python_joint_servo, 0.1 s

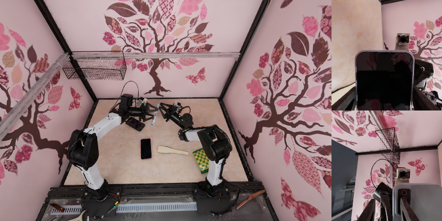R joints 24 109 51 76 -27 108, 424 -32 266, 58 76 28, 5 31 -95, 34. L joints -19 105 80 -9 56 -56, 399 14 231, 16 -93 -32, -4 -33 94, 74. Camera -127 -41 893, 64 -2 -77, -3 -100 0
right.servo_j([0.420, 1.903, 0.895, 1.333, -0.477, 1.880])
right.gripper.move(0.034)
left.servo_j([-0.329, 1.826, 1.392, -0.158, 0.981, -0.972])
left.gripper.move(0.074)

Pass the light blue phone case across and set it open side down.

right.servo_j([0.420, 1.904, 0.894, 1.328, -0.480, 1.874])
right.gripper.move(0.016)
left.servo_j([-0.359, 1.824, 1.389, -0.162, 0.985, -0.968])
left.gripper.move(0.063)
